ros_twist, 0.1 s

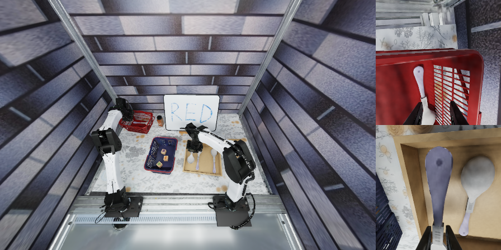R 295 -91 82, 1 16 -99, -14 -98 -16, 20. L 613 423 104, 55 11 -83, 83 -17 53, 36. Camera -50 -58 799, 63 0 -77, -1 -100 0

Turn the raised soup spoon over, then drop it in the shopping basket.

right_twist: {linear: {x: -0.005, y: -0.113, z: 0.079}, angular: {x: -0.24, y: 0.05, z: -0.31}}
right_gripper: {position: 0.000}
left_twist: {linear: {x: -0.069, y: -0.044, z: 0.074}, angular: {x: -0.01, y: 0.13, z: 0.01}}
left_gripper: {position: 0.036}
